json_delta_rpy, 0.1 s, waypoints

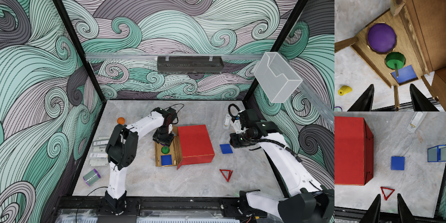R 260 -269 201, 34 4 -94, 13 -99 0, 27. L 303 95 93, -5 2 -100, -39 -92 0, 59. Camera -122 68 884, 65 1 -76, 1 -100 0

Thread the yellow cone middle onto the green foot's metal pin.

{"right": {"position": {"x": -0.4, "y": -0.3, "z": -0.3}, "rotation": {"roll": 0.0, "pitch": 0.4, "yaw": 0.2}, "grip": 0.30}, "left": {"position": {"x": -4.8, "y": 80.1, "z": 8.9}, "rotation": {"roll": -1.0, "pitch": -2.1, "yaw": 7.1}, "grip": 0.65}}
